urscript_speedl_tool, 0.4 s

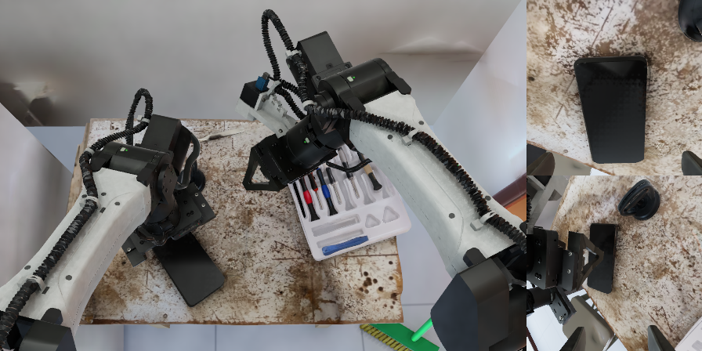R -4 634 256, -59 79 -14, 61 56 56, 45. L -148 731 196, -1 100 -4, 83 3 55, 92. Camera 814, 0 93 38, 100 0 0

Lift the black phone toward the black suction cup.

speedl(in_tool([0.003, 0.001, 0.002, -0.01, 0.00, -0.01]), a=5) # right
rq_move(135) # right
speedl(in_tool([0.002, 0.000, 0.052, -0.01, -0.01, -0.01]), a=5) # left
rq_move(4) # left
